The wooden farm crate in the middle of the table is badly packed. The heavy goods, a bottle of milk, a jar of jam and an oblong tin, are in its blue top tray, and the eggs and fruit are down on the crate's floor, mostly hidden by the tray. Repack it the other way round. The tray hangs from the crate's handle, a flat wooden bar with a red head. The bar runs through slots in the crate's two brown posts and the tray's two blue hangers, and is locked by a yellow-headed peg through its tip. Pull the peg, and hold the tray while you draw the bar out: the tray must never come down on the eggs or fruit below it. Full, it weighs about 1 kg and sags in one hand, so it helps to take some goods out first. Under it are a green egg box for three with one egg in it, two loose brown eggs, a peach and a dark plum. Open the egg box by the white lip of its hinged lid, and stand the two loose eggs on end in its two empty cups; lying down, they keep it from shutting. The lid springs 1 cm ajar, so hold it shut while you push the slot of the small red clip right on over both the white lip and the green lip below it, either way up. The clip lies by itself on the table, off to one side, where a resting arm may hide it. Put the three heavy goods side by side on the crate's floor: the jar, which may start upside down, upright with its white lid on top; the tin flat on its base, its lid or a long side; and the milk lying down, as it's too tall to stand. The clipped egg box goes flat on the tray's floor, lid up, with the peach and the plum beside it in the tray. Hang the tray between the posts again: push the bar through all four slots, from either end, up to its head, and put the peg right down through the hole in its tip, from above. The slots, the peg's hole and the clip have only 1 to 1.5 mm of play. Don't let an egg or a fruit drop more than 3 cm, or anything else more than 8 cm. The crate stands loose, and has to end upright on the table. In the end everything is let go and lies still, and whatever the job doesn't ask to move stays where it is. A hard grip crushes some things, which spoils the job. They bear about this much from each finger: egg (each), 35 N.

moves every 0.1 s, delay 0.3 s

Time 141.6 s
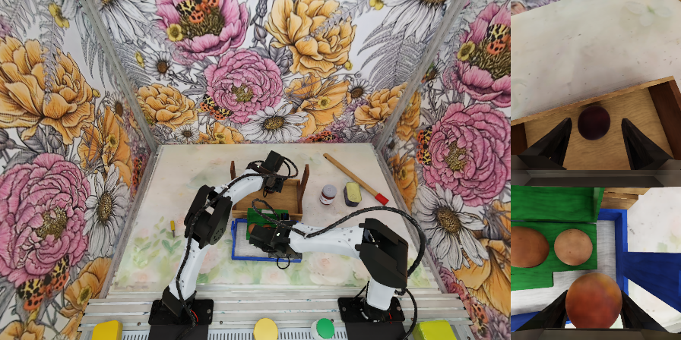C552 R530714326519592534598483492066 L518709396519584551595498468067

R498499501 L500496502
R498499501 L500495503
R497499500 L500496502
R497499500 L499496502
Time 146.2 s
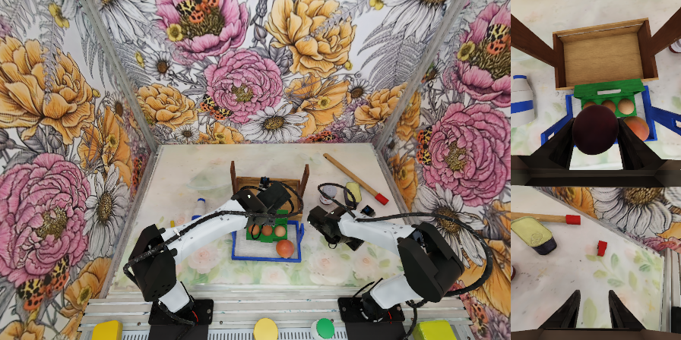C552 R597701337573560532551484416041 L505684347505587550599503485052

R529505512511504490500 L475533478503488506500
R521501509508503491500 L475528482503489506500
R513497505505500492500 L479520488503491505500
R509496501503500493500 L482515491503493505500
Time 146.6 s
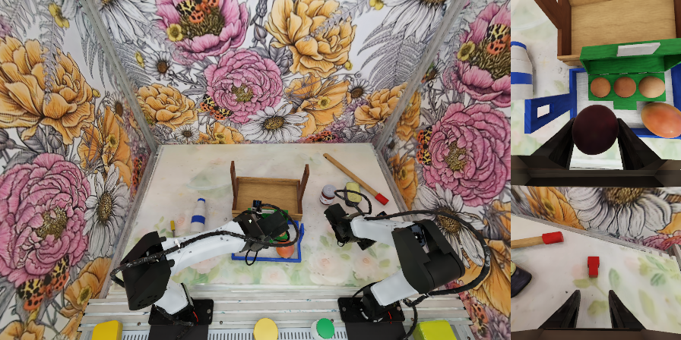C552 R615709341582550528534497406041 L497698332494587548599510495052

R507496497501500493500 L486510495502495504500
R507495495500500493500 L488508497501497504500
R507496493499500493500 L489508497501498504500
R507496493498500493500 L489508497500499505500
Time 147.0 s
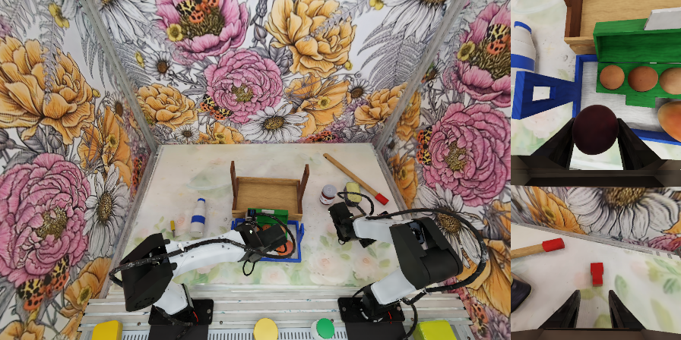C552 R617710344583547530533502406041 L494703328488586549599512503052

R506496494499501495500 L488508497500499506500
R504496497500501497500 L489508497500500506500
R502498498 L490507497500500505500
R501499498 L494505498499500504500
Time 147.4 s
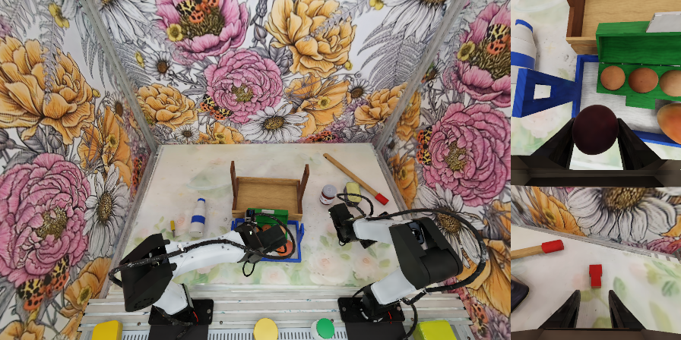C552 R618710343585544530533501406041 L494703328488586550599511505052

L497503499
L498502499
L498502499
L499502499
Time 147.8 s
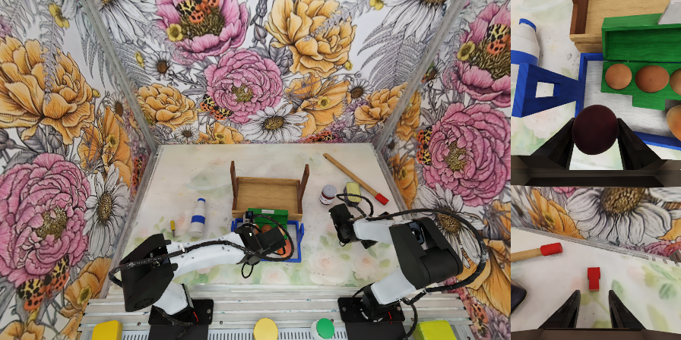C552 R619709343586542529533500405041 L492704328486585550599513505052

hold
hold
hold
hold
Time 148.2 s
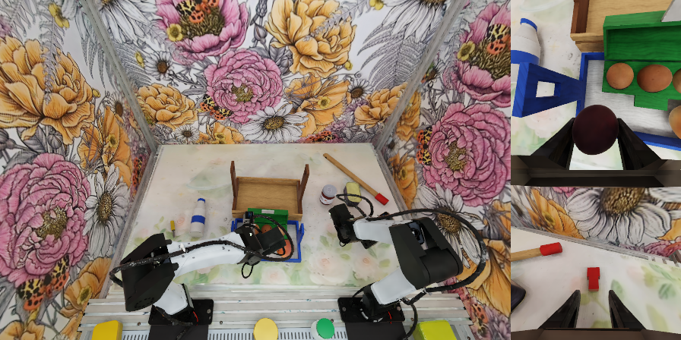C552 R619709343586542529532499405041 L491705328485585550599515505052

hold
L501498500
L501498500
R504509503500497500500 L501506501
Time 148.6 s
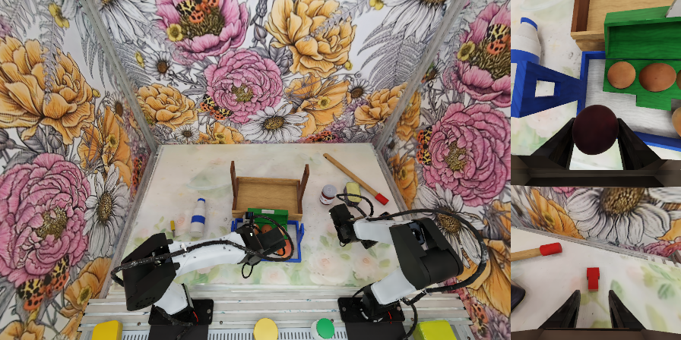C552 R619709343586542529532499405041 L491705327484585550599516505052

R508516506500495500500 L502513501
R511520508500495500500 L502518501
R510518515502495501500 L500522501
R507517520502495502500 L499520500
R506517519502496502500 L500518501
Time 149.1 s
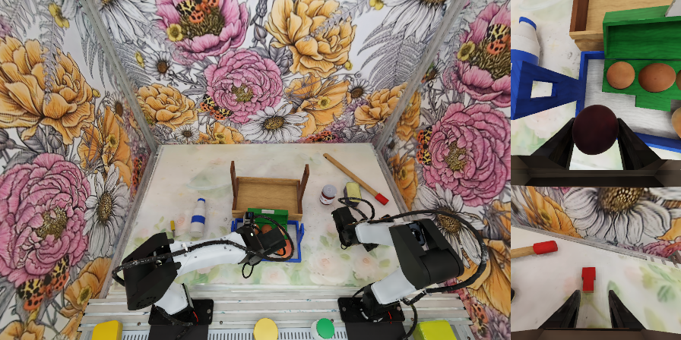C552 R622712341586541529533497406041 L491706328484585550599515505052

R504514517502496503500 L501515501
R502515514501496503500 L501514501
R500512511501496503500 L500512501
R499509511501496503500 L500511501
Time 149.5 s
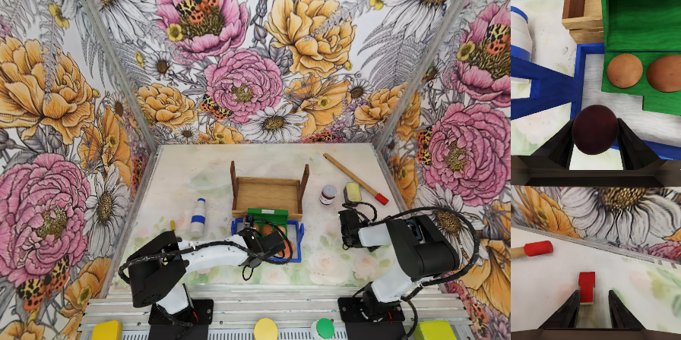C552 R626715343587540530534498406041 L491711327484585549599516505052

R498507510501496503500 L499509501
R498506508501497503500 L498508500
R497506507500497502500 L498507500
R497507506500498502500 L497506499
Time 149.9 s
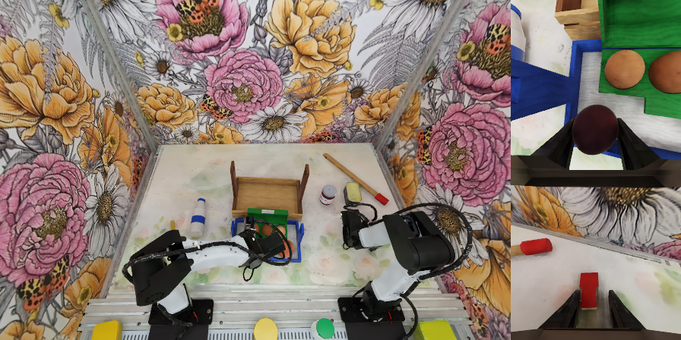C552 R627718344586540531535498406041 L492714328484585550599515505052

R497507505500498502500 L497505500
R497506505500498502500 L497505499
R497504505501498502500 L497504499
R497502505 L499502500
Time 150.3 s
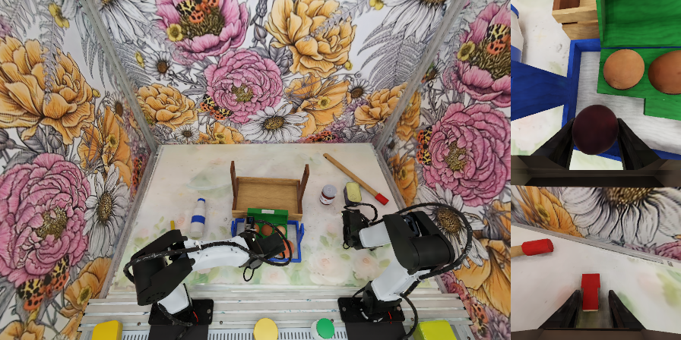C552 R627718345586540532535499406041 L492715328485585550599515505052

R498502503
R499501501
hold
hold
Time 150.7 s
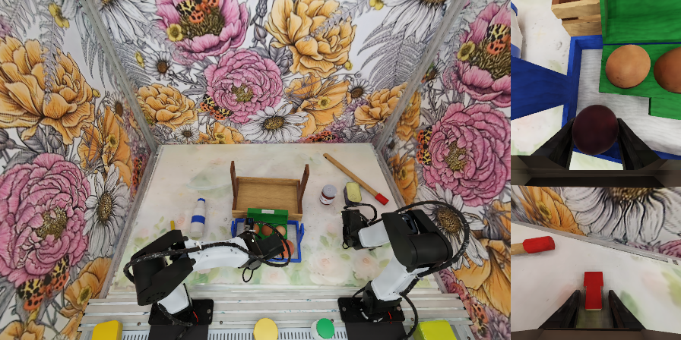C552 R627719346585542533536500407041 L491716328485585550599515505052

hold
hold
R500499500500500500460 L500500499500500500514
R500499500500500500460 L500501499500500500511
R500500500500500500482 L500500499500500500507
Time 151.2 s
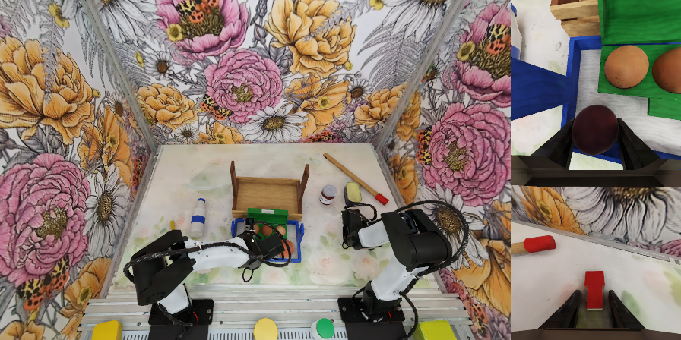C552 R627719346584542533537500407041 L492716328485585550599515505052

R500500500500500500481
R500500500500500500481
hold
hold
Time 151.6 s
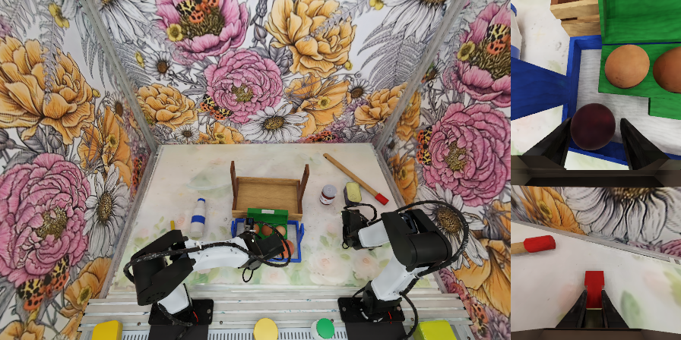C552 R627719346584542533537500407019 L491716328485585550599515505064

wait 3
R498483500500499500490 L500483498
R496466500500497500490 L500465495
R486456499500492501490 L503451494500503499460
R475455499499486501490 L508443493501506498460
R464467498496483501490 L512452495499514501460
R459475495493482500490 L515463496497522504475
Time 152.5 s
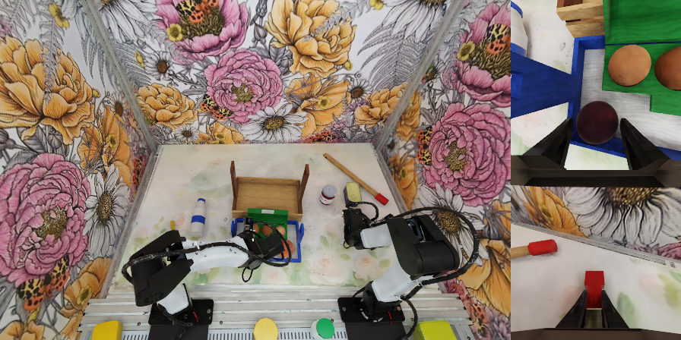C552 R626714346584542535538502408019 L491712327484585549599516504055

R454479494493482500490 L519472504495528506486
R452477494496483501490 L523475510494532505500
R450475494498484501490 L524476517493534502500
R449474492499485501490 L521479523493535501500
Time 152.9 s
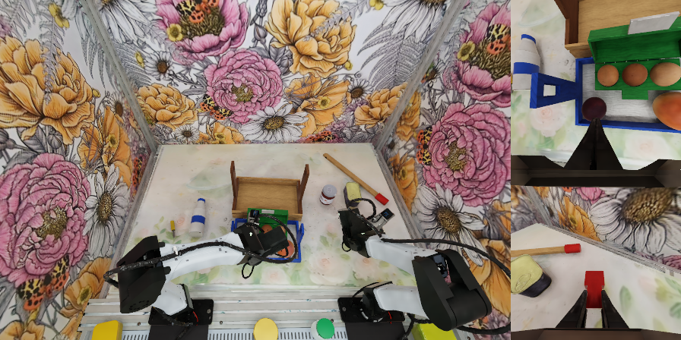C552 R616703346576542549553503415019 L495699327490585552599515495000

R448473490500486500490 L519483525493537500500
R449471489501487500490 L521483527494539498500
R451471488503488499490 L522484529494540497500
R452472488503488497490 L523484530494541496500
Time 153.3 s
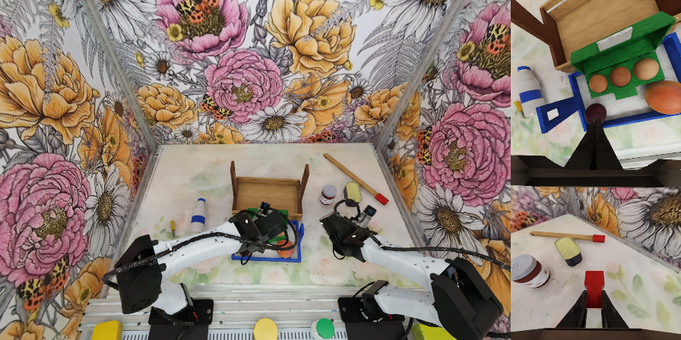C552 R595697345559546566574502433019 L498694332499589546591520464000

R452472487504488497490 L523485530494541495500
R451471488505489497490 L522485529494542494500
R450471488506489497490 L520485528494542494500
R449472488506489497490 L518486527494542494500
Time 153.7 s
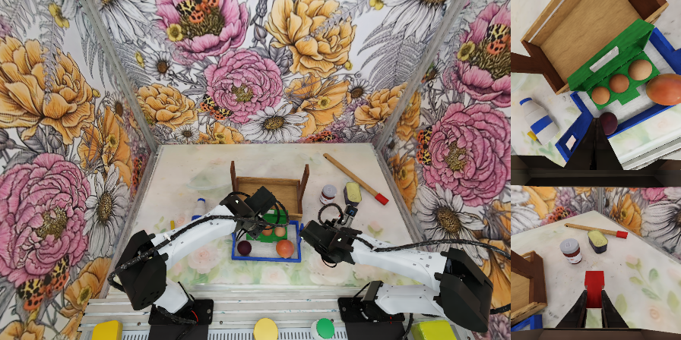C552 R575690342544548576586503449019 L498692342510593536575517436000

R449476487506489497490 L517487525495541494500
R448478486505490497490 L516489524494541495500
R447485486505490497490 L516493523494541495500
R447490486505491497490 L515497523494540495500
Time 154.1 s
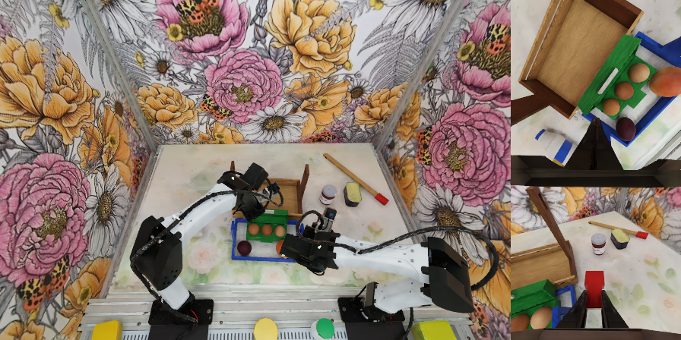C552 R555685337530547583593505464019 L500690353522595524549510413000

R449502485505491497490 L513508517495535495500
R450510485505492497490 L511516512495531495500
R452519485505492498490 L510524503496522495500
R452524486505492499490 L511528501498514494500
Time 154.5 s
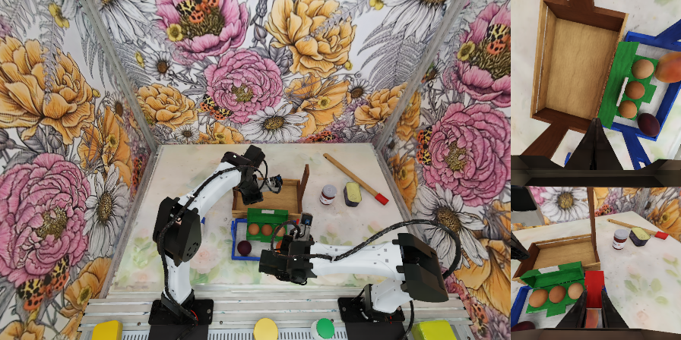C552 R536684331519547586597504476019 L503691364527596509517504402000

R456527487505492500490 L511522495500508492500
R459529489505493501490 L512517491500505491500
R468526492506494501490 L512502487501504490500
R476523495506495501490 L513486484503503488500
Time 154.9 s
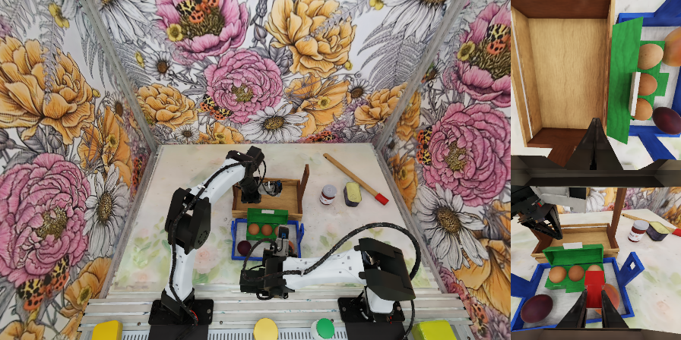C552 R521694325513546588599499486019 L503700365527596498498499400000

R484516499506497501490 L511475479503502487500
R491512501505498501490 L510473473502502487500
R496509503505499500490 L509477471500502487500
R499508503505499499490 L507482470500501486500
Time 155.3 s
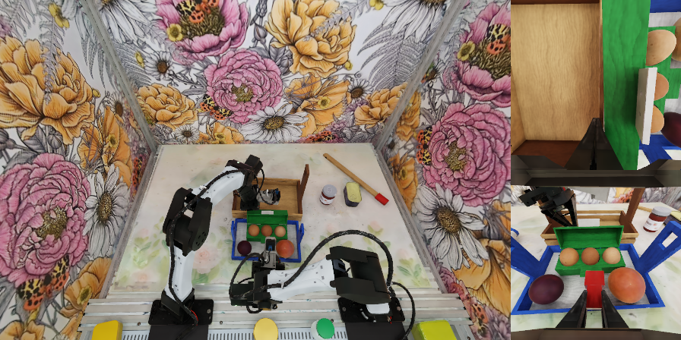C552 R512706321508546588600500492019 L502706362529596498496499400000

R501507502505499497490 L506485470500501487500
R503505502505499496490 L506487469500501488500
R503501502505499496490 L508488473501501489500
R504499503505499496490 L509491475502501490500
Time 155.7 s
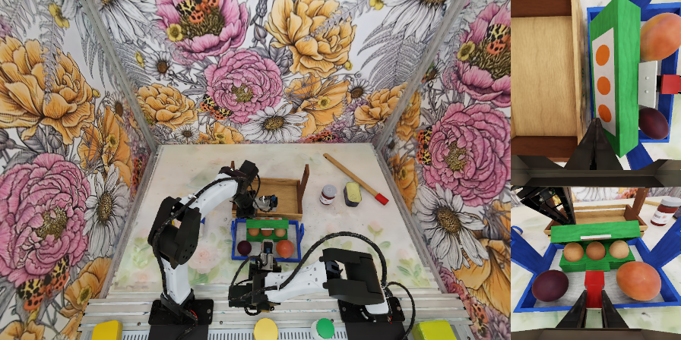C552 R510710321505546589600504492019 L500703352533594497495498400000

R504498503505499496490 L510495484502501491500
R504498502505499495490 L511501491500501492500
R504497502505500495490 L511504495499501493500
R504497502504500496490 L510505496498501494500
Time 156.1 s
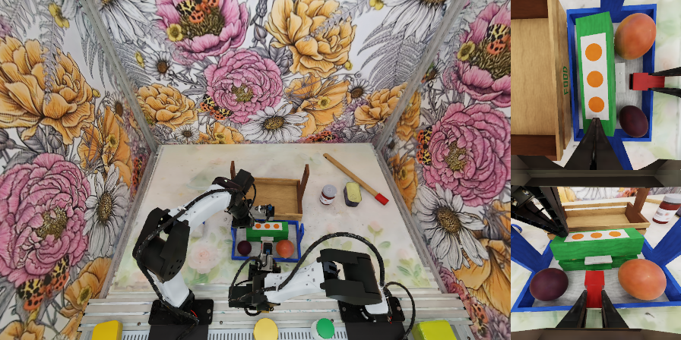C552 R509711321505546589600504493019 L498703343537593498495500400000

R503497501503500497490 L510504498499500494500
R501496500 L510504499499500495500
R500497500 L510504499499501495500
L510504499499501495500
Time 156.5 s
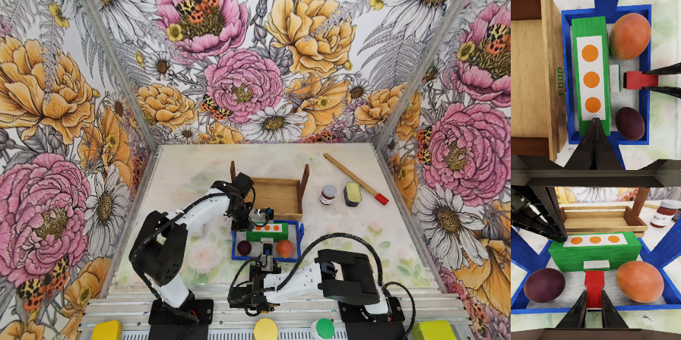C552 R511711322506543590600501493019 L498704342538592498495500400000

L510504499499501495500
L510503499499501495500
L510504499499501495500
L510504499499501495500
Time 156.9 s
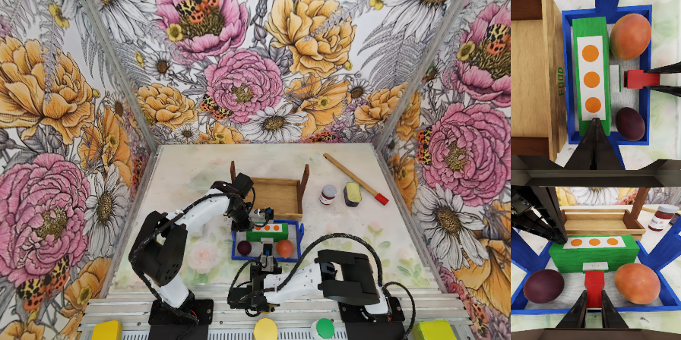C552 R511711322506542591600499493019 L498704342538592498495500400000

L510504499499501495500
L510504499499501495500
L510504499499501495500
L510504499499501495500
L510504499499501495500
L510504499499501495500
L510504499499501495500
L510504499499501495500
L510504499499501495500
R501502501500498500490 L510504499499501495500
R503503503500496500490 L510504499499501495500
R504504503500496499490 L510504499499501495500
R506502504501496499490 L510504499499501495500
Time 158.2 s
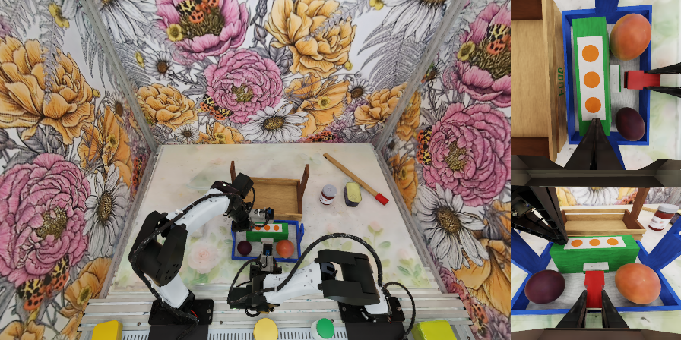C552 R511710322506542591600500493020 L498704342538592498495500400000

R503500502500497501490 L510503499499501495500
R503501502 L510504499499501495500
R503501502 L510504499499501495500
R504502501 L510504499499501495500
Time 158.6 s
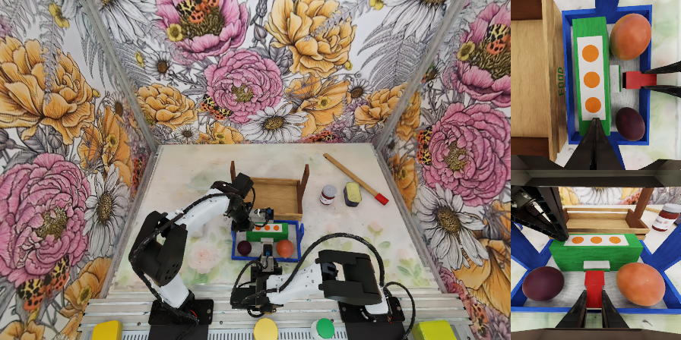C552 R511712322503541591600499497020 L498704342538592498495500400000

R505502501 L510503499499501495500
R505502501 L510504499499501495500
R506502501 L510504499499501495500
R506502501 L510504499499501495500
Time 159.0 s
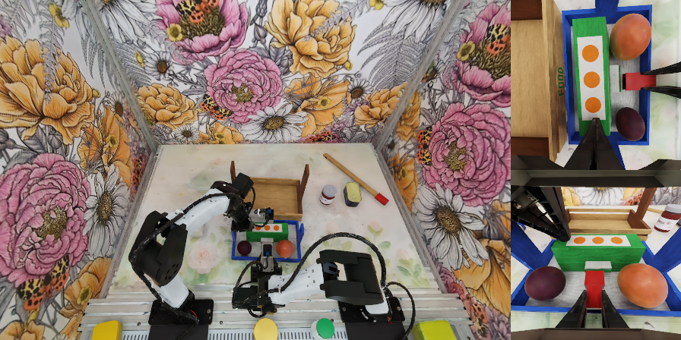C552 R510712322502541591600500498020 L498704342538592498495500400000

R505502501 L510504499499501495500
R503501500 L510503499499501495500
L510503499499501495500
L510504499499501495500
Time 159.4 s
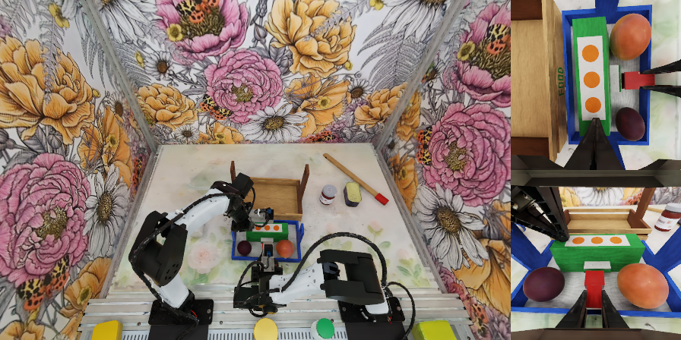C552 R511712322501540592600501498020 L498704342538592498495500400000

L510504499499501495500
L510503499499501495500
L510503499499501495500
L510504499499501495500
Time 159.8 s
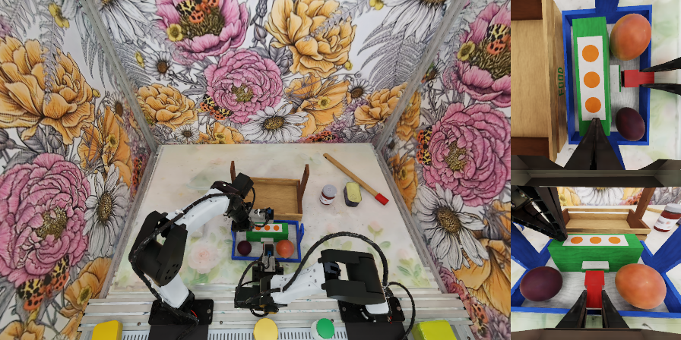C552 R512712322501541591600500499020 L498704342538592498495500400000

L510504499499501495500
L510504499499501495500
L510503499499501495500
R500500501 L510504499499501495500
L510504499499501495500
R500500502 L510504499499501495500
R501500503 L510504499499501495500
R501500503 L510504499499501495500
R500500503 L510503499499501495500
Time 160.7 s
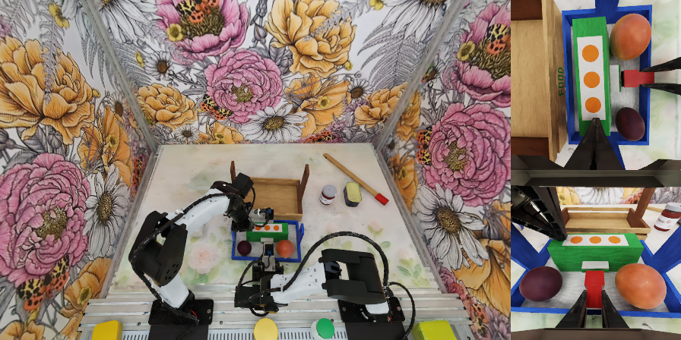C552 R512713322501541591600500498020 L498704342538592498495500400000

R499500503 L510504499499501495500
R499500502 L510503499499501495500
R500500502 L510504499499501495500
L510504499499501495500
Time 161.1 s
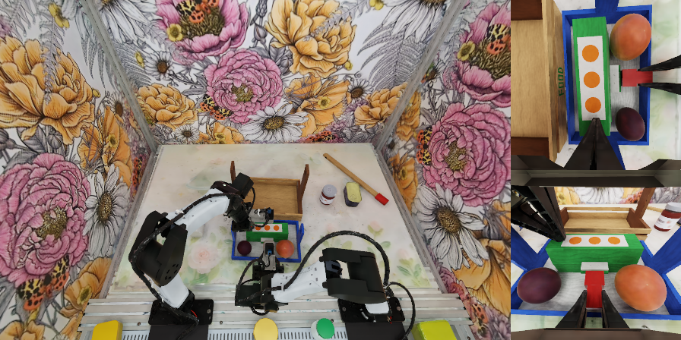C552 R512713323502542591600500498020 L498704342538592498495500400000

L510504499499501495500
L510504499499501495500
L510504499499501495500
L510504499499501495500
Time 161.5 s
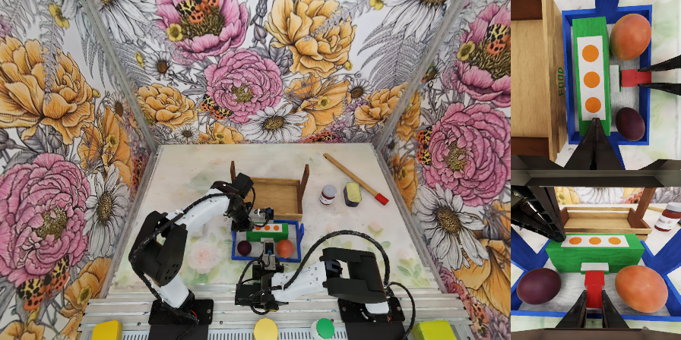C552 R512713323501542591600500499020 L498704342538592498495500400000

L510504499499501495500
L510504499499501495500
L510504499499501495500
L510504499499501495500
L510504499499501495500
L510504499499501495500
L510504499499501495500
L510503499499501495500
L510503499499501495500
R500498501 L510504499499501495500
R500496502 L510504499499501495500
R500496502 L510504499499501495500
R499496501 L510504499499501495500
R499496500 L510504499499501495500
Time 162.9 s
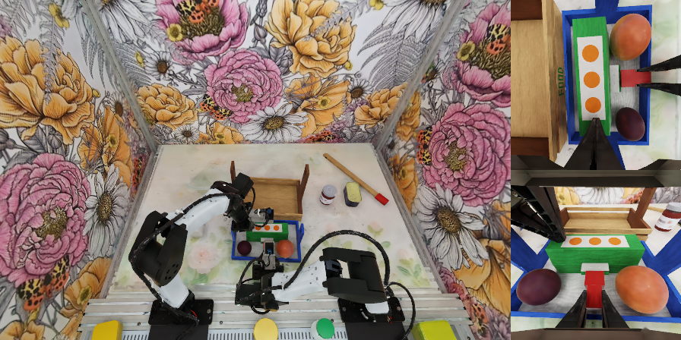C552 R512713324501542591600500498020 L498704342538592498495500400000

R498496499 L510504499499501495500
R498496499 L510504499499501495500
R499496499 L510504499499501495500
R499496499 L510504499499501495500
R498496499 L510504499499501495500
R499496499 L510504499499501495500
R499497500 L510504499499501495500
R499497500 L510504499499501495500
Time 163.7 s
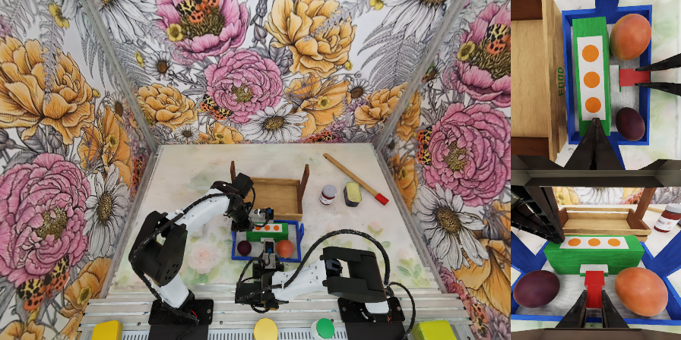C552 R512712324502542591600499498020 L498704342538592498495500400000

R499498500 L510504499499501495500
R499498500 L510503499499501495500
R499498500 L510504499499501495500
R499498500 L510504499499501495500
R499498500 L510504499499501495500
R499498501 L510504499499501495500
R499498501 L510504499499501495500
R499498500 L510504499499501495500
R499498501 L510504499499501495500
R499497502 L510504499499501495500
R499497503 L510504499499501495500
R499497503 L510504499499501495500
R499497504 L510504499499501495500
R499497505 L510504499499501495500
R499498506 L510504499499501495500
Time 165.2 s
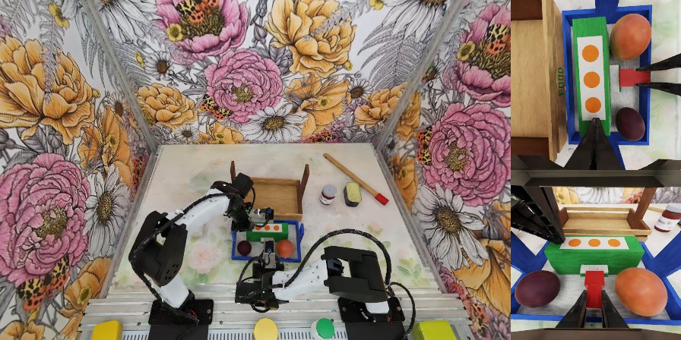C552 R512712324502543590600499498020 L498704342538592498495500400000

R499499507 L510504499499501495500
R499499507 L509504498499501495500
R499500507 L509504498499501495500
R499500508 L509504498499501495500
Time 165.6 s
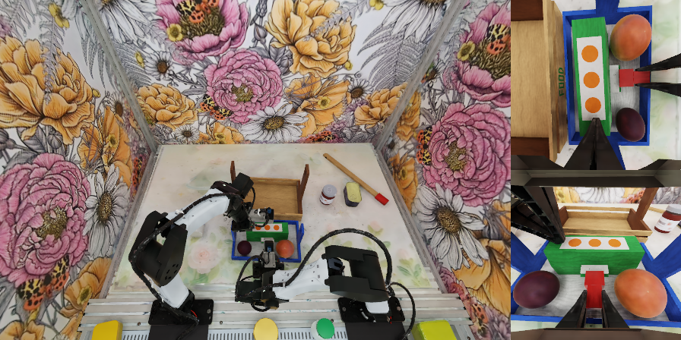C552 R512712325502543590600498499020 L499704342539592499495501400000

R500501508 L509504498499501496500
R500501508 L509504498499501496500
R500501507 L508504498499501496500
R500501506 L508504498499501496500
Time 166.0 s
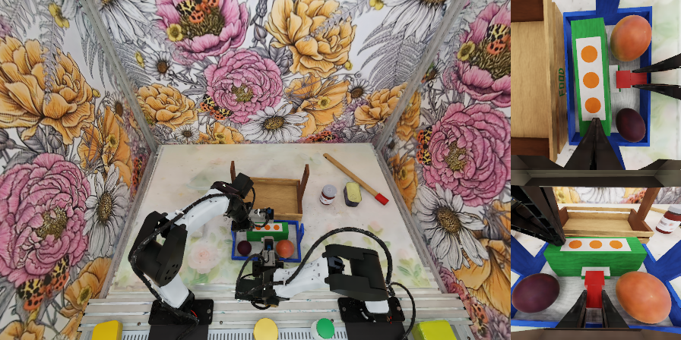C552 R512712326502543590600498499020 L499704342539592499495501400000

R501501505 L508504498499501496500
R501501504 L508504498498501496500
R501501503 L508504498498501496500
R501501503 L508504498498501496500
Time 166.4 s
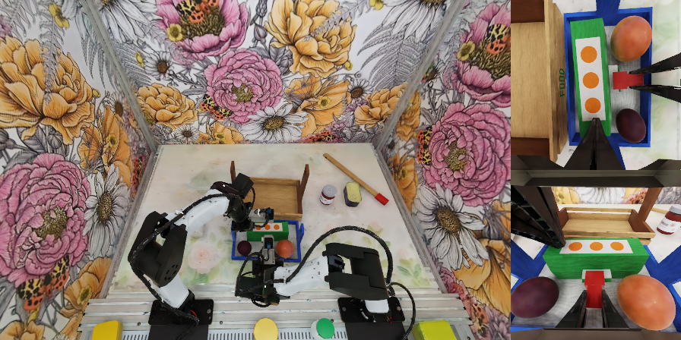C552 R512712327501543590600499499020 L499704342540592499495501400000

R501501503 L508504498498501496500
R501501503 L508504498498501496500
R502501502 L508504498498501497500
R501501501 L508504498498501497500
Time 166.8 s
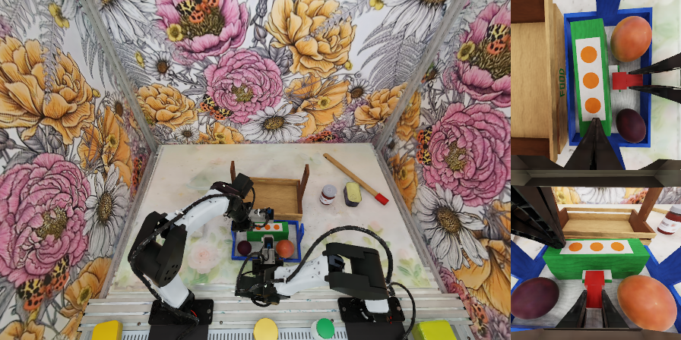C552 R511712327501543590600499499020 L499704342540592499495501400000

R501501501 L507504498498501497500
R501501501 L507504498498501497500
R501501501 L505504498
R501501501 L503504498
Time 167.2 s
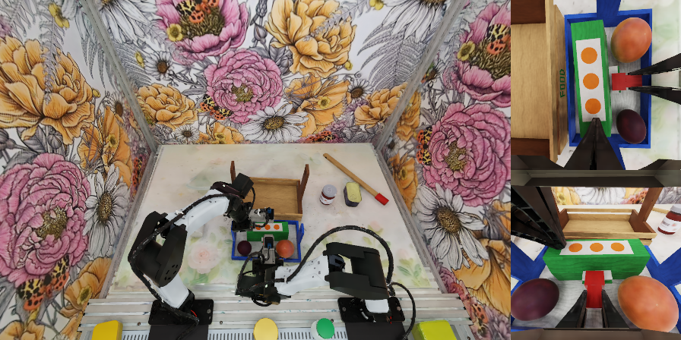C552 R512712328501542591600500499020 L499704342541591499495501400000

L501504498
L500504498
L499504498
L499504498
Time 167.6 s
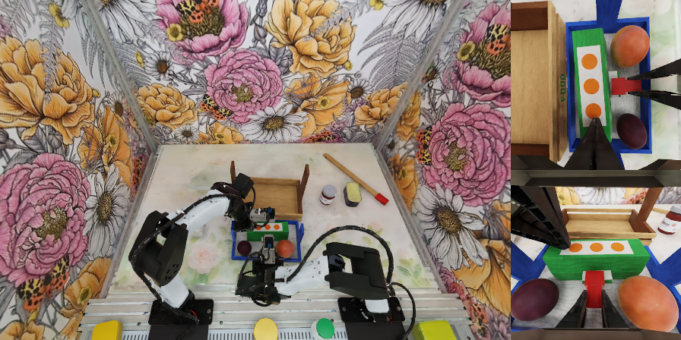C552 R512712328501542591600500499020 L501704342543590499495501400000

L498504498
L498503498
L498504498
L498504498
L498503498
L498504497
R500501499 L498504498
R500501499501500499515 L498504497
R500501499500500499515 L498504497
R499500499500500499514 L497504497
